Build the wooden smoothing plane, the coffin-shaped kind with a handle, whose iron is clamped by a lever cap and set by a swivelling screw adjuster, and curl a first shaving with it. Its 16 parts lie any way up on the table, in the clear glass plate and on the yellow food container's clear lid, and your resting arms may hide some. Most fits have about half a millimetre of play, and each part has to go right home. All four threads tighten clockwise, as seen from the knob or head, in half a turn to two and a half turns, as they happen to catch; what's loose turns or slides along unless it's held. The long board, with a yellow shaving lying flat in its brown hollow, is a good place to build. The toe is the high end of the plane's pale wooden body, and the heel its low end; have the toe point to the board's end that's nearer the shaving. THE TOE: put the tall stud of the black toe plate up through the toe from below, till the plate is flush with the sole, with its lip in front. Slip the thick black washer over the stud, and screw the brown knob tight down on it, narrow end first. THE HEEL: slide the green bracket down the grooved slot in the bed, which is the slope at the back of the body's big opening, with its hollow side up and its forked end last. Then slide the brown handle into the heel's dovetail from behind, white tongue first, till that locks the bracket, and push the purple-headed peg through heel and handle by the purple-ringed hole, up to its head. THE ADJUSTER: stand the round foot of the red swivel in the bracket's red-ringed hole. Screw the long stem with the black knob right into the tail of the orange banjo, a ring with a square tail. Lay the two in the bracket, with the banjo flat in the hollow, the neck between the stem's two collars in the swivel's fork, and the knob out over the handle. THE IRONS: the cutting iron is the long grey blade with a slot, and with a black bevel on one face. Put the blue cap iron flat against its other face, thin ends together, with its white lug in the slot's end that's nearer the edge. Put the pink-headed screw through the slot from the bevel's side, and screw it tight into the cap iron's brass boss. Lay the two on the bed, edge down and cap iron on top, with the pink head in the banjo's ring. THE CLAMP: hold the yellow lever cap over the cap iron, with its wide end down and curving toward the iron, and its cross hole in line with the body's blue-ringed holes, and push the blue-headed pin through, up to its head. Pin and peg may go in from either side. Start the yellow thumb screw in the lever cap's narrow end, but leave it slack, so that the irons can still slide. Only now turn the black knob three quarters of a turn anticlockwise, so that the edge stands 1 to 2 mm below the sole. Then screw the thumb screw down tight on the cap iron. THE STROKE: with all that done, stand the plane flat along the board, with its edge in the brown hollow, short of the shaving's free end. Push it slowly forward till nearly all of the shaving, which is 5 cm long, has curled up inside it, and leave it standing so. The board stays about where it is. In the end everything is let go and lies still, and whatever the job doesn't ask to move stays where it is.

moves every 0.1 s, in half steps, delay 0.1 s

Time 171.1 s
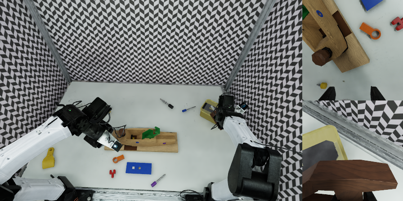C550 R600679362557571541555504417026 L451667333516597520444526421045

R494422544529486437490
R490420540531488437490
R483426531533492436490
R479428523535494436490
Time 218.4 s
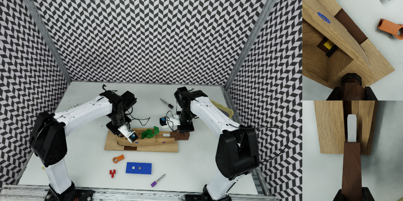C550 R537682351496600501500499600022 L462685349498600499430498429030

R398488506504500536490 L502500506
R394488507504498540490 L504500506
R388488509504498542490 L504500506
R384490509504498542490 L506500504
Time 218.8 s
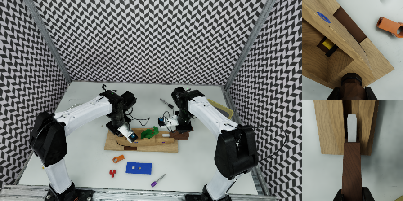C550 R535681351499600501501499600022 L462685349497600499430497429030

R380490511504498544490 L508500504
R378490511504498544490 L512500503
R374490512504496546490 L516500503502500494490
R370490514506496546490 L518500503502500494490
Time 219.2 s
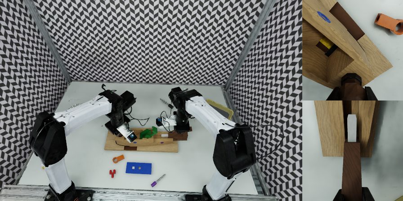C550 R534681350501600500502500600022 L460685349495600499430496429030

R366490514506496548490 L520500501502500492490
R364488514506496548490 L524500501502500492490
R362488514506494548490 L526500499502500490490
R364490514506494550490 L528500499502500490490
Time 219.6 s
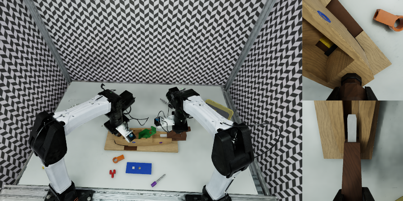C550 R532681350502600499502500600022 L459684350494600499430495429030

R362490514508494550490 L532500499504500490490
R358490512508494552490 L534500499504500490490
R356488514508494552490 L534500497504500490490
R358488514508494552490 L538500496501500488490
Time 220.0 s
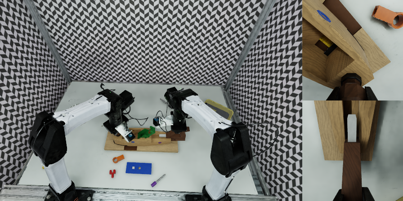C550 R531681350502600499503501600022 L457684350492600499430494429030

R358488514508492552490 L540500496501500486490
R360490514508492552490 L544500496501500484490
R363490516508492552490 L544500494501500484490
R365490516508492552490 L546500494501500484490
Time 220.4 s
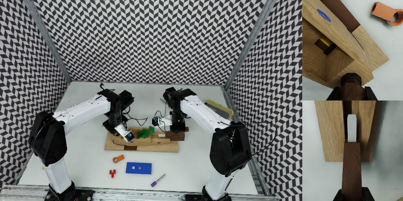C550 R530681350502600499503501600022 L457684350491600499430493429030

R365490516508492552490 L546500494501500484490
R365490516508492552490 L548500494501500484490
R365490516508492552490 L548500494501500484490
R365490516508492552490 L548500494501500484490
R367490516508492552490 L548500494501500484490
R375490516508492552490 L548500494501500484490
R383490517508492554490 L548500494501500484490
R389490517508492554490 L548500494501500484490
R397490517508492554490 L548500494501500484490
R403490516508490554490 L548500494501500484490
R411490518508490556490 L548500494501500484490
R419490518510492556490 L548500494501500484490
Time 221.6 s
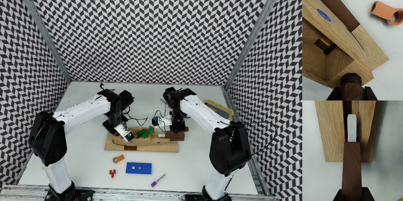C550 R530681350501600498503502600022 L456684351491600499430493428030

R425488517510492554490 L548500494501500484490
R429488517510492552490 L548500494501500484490
R449486518510494544490 L544500494501500484490
R467484513508496536490 L532500495499500486490
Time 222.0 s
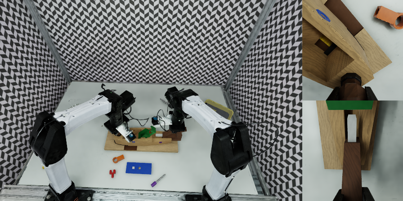C550 R527682351492600499501501600022 L459685350493600500430495428030

R466484511510496536490 L532500495499500486490
R468484511509496534490 L530500495499500486490
R476484511509496534490 L530500497499500488490
R480484511507496532490 L528500495499500488490
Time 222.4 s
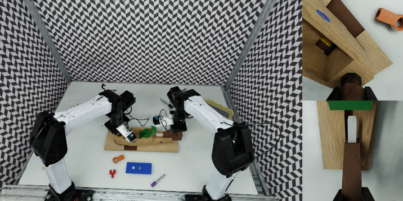C550 R528682351489599499500501600022 L459685350494600500430496429030

R486484511507496530490 L526500495500500490490
R490484508507496528490 L522500495500500490490
R492484506507498526490 L516500495498498492490
R496484504507498526490 L512500495498498494490
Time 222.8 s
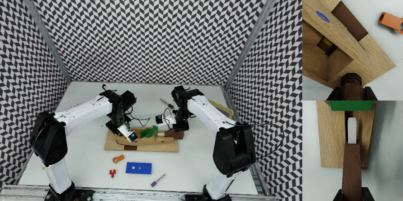C550 R531682352485599499499501600022 L462685350497600501429499429030

R498484504507498524490 L506500494
R500484504507498524490 L502500494
R504484504507498522490 L498500494
R510484502507500520490 L496500494
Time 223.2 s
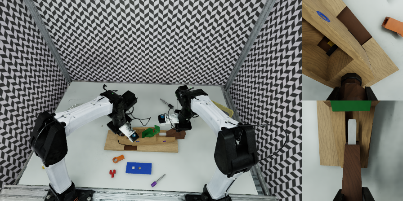C550 R532682353481598499498501600022 L463685350499600501430500429030

R510484502507500516490 L494500496
R508484500507500514490 L492500496
R504484500507502512490 L488500497
R494484498507502512490 L486500497
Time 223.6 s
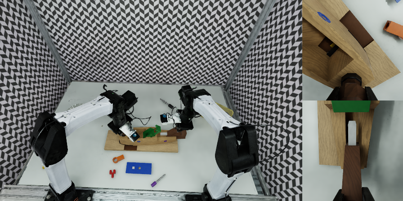C550 R533682353478598499497501600022 L465685350501600500430501428030

R486484499509500512490 L486500497
R484484499508502510490 L486500497
R478482499509502512490 L486500497
R474482501509502512490 L486500497
R468482501509502512490 L488500499
R462482502509502512490 L490500498
R456482504509502512490 L490500498
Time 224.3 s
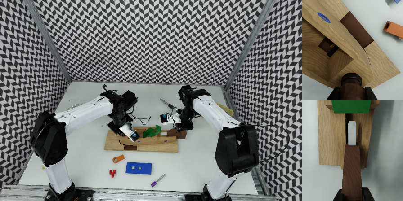C550 R532682353479598499497500600022 L465685350501600500430501429030

R454482504507502514490 L490500498
R454480504507504514490 L492500498
R452480504507504514490 L492500498
R450480506507504516490 L494500498
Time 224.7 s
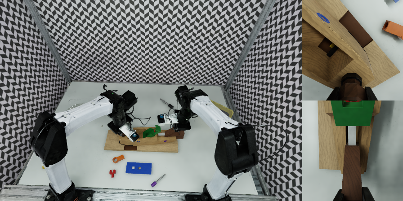C550 R529682353480598500496499600022 L464685350501600500429500429030

R450480508507504516490 L494500498
R450480508507504516490 L496500500
R448478510507502516490
R448478512507502518490
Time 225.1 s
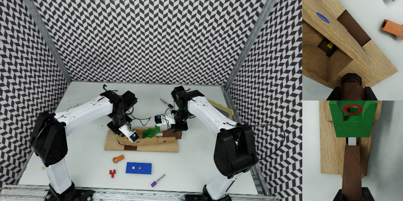C550 R526682352480598500497499600022 L463685349499600500430499429030

R446478512507502518490
R446478512507502518490
R444478512507502518490
R444478512507502518490
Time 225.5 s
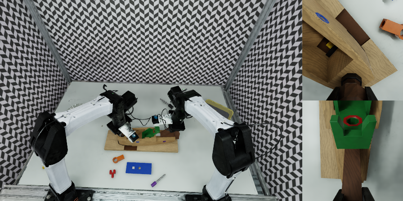C550 R523682352480598500496499600022 L463685349499600500430499429030

R442478513507502520490
R444478512507502520490
R444476512507504520490
R448476512507502520490
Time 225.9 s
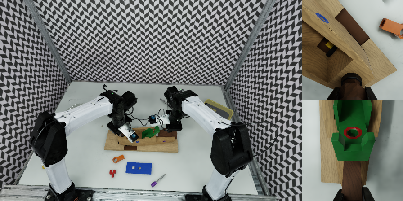C550 R520682352480598500496499600022 L463685349499600500430499429030

R446476512507502520490
R447476514507502520490
R447476514507502520490
R453476514507502520490
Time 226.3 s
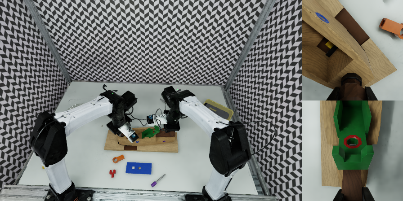C550 R517682352480598500496499600022 L463685349499600500430499429030

R457476514507502520490
R457476514507502520490
R457476514507502520490
R457476514507502520490
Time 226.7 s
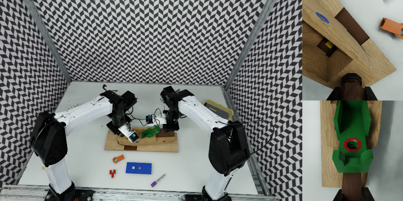C550 R517682352480598500496500600022 L463685350499600500430499429030

R457476514509502520490
R459476514509502520490
R465478514509502520490 L506500500
R465478516509500520490 L508500500
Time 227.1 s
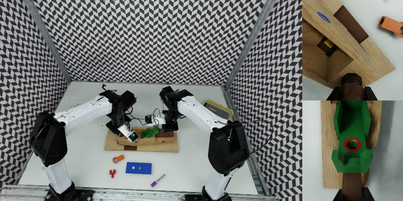C550 R516682352480598500497500600022 L462685350498600500430498428030

R465478516509500520490 L508500500
R467478515509500520490 L506500500
R467478515509500520490 L506500500
R467478515509500520490 L506500500
R467478515509500520490 L506500500
R467478515509500520490 L506500500
R472480509507502518490 L506500500500504498490
R478482503507504516490 L506500500
R482484499505506514490 L506500500500508498490
R488486493505508512490 L506500500502508498490
R488486493505508512490 L506500500500508498490
R492488490504510510490 L506500500500508498490
R495490488502510508490 L506500500500508498490
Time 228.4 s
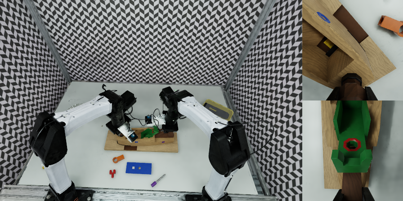C550 R516682351480598500499500600022 L462685350498600500429498430030

R497490488502508506490 L506500500500508498490
R501492488502508506490 L506500500500508498490
R505492486502510504490 L506500500500508498490
R507494484502510502490 L506500500500508498490
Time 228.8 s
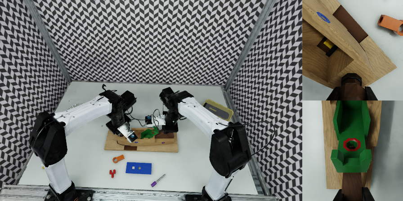C550 R516682350480598500501500600022 L462685350498600500427498431030

R507494486502508502490 L506500500500506498490
R506494490502506502490 L504500500
R506494492502506502490 L504500500
R506494492 L504500500
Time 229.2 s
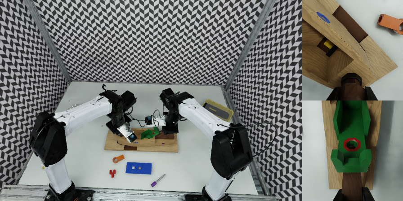C550 R517682349480598500503501600022 L462685350498600500426499433030

R506494492 L504500500
R506494492 L504500500
R506494494 L504500500
R504494498
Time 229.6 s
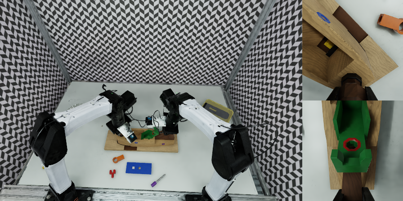C550 R517682348480598501505501600022 L462685350498600500425499434030

R502494500
R502494502
R502494504
R502494504
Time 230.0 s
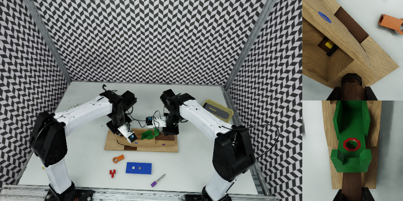C550 R517681348480598501506501600022 L463685350499600500425499434030

R500494504
R506496504
R510500506
R510500506
R506500504
R504500504
R502500504502498502519 L494500500500500502525
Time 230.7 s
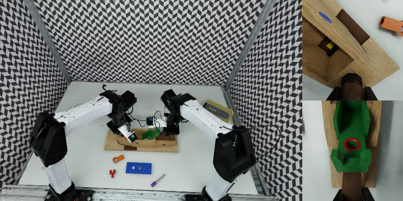C550 R518681348480598501506501600022 L463685350500600500425500434031

R502500504502498502519 L494500500500500504525
R502502504502498502516 L492500500500500504522
R520520491493498488500 L480502503502498510500
R527534487487500483500 L474502505503498512500
